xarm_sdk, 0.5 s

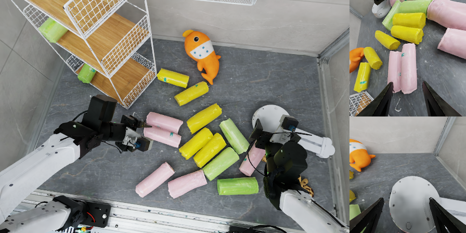R 378 -309 84, 92 -9 -39, -9 -100 1, 88. L 281 118 87, 20 -69 -70, -90 16 -41, 54. Camera 150 -3 723, 31 5 -95, 15 -99 0
right.set_servo_cartesian([378.1, -309.5, 83.5, 178.4, -66.9, -3.9])
right.set_gripper_position(850)
left.set_servo_cartesian([281.2, 118.4, 87.2, -149.5, -35.6, -119.1])
left.set_gripper_position(526)

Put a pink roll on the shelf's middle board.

right.set_servo_cartesian([378.2, -309.5, 83.8, 178.4, -66.9, -3.9])
left.set_servo_cartesian([294.3, 106.1, 51.3, -149.8, -35.9, -118.6])
left.set_gripper_position(524)
